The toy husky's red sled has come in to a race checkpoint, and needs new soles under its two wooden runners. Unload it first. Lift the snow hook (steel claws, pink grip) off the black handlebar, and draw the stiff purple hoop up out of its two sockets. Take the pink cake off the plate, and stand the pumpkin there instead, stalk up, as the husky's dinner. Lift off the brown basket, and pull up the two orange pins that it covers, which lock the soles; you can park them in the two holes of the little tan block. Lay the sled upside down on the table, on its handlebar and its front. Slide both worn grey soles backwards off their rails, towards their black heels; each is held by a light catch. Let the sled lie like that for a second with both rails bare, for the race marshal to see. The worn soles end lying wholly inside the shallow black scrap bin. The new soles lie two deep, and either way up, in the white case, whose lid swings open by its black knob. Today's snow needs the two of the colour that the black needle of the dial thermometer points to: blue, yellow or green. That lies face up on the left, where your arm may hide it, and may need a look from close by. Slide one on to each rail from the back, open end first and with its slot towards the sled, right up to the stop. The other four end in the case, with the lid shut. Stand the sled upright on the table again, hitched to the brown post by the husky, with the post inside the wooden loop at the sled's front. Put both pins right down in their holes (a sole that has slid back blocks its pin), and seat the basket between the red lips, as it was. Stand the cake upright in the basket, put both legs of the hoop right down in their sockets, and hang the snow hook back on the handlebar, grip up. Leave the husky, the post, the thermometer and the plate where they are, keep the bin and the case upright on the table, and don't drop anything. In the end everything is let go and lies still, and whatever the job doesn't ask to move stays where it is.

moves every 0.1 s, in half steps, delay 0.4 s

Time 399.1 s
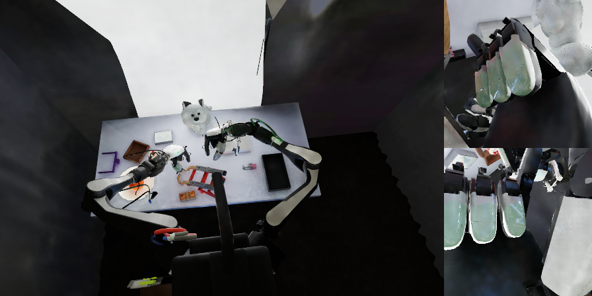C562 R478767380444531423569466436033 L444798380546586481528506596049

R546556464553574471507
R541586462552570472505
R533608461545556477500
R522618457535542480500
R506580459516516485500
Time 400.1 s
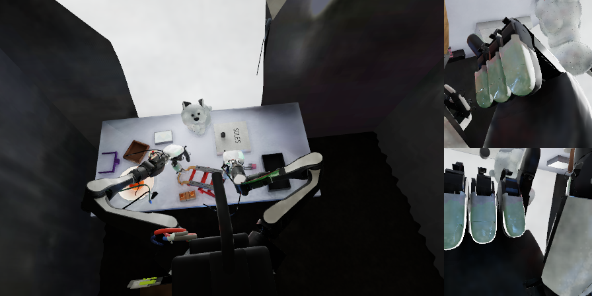C562 R492786368433574499495494400040 L443798380546587481528506596049

hold
hold
hold
hold
hold
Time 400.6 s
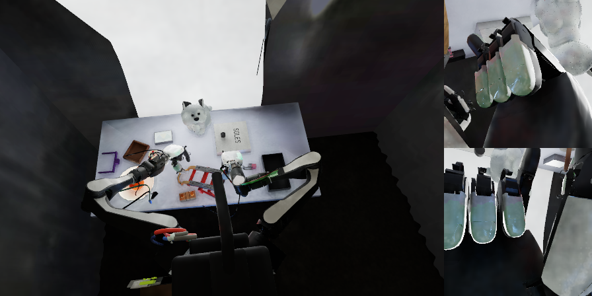C562 R491786367433574499496495400040 L443798380546587481528506596049

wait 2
R491512502 L511514501500502500500
R482524504500502500500 L522530503
R474534500 L533540500499504498500
R472538500499502498500 L538544496498506497500
R480526498499500498460 L524530499499504498460
R489514496499500498460 L512514499499502498460
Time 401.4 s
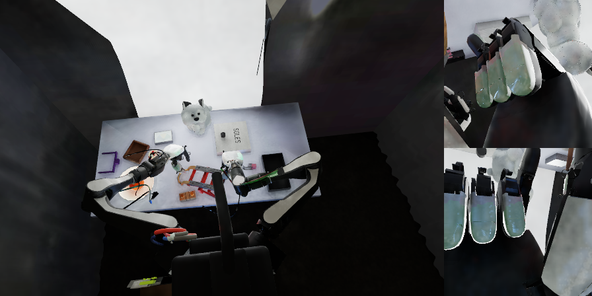C562 R491786368432573500494495400040 L443798380546587482528505596049

R496504498500500500472 L504504499499500498467
R500504500500500500482 L498502501500500500486
R500504500500500500483 L496504501498500501494
R500502500499500498483 L496502501498500501494
L497502502501500502494
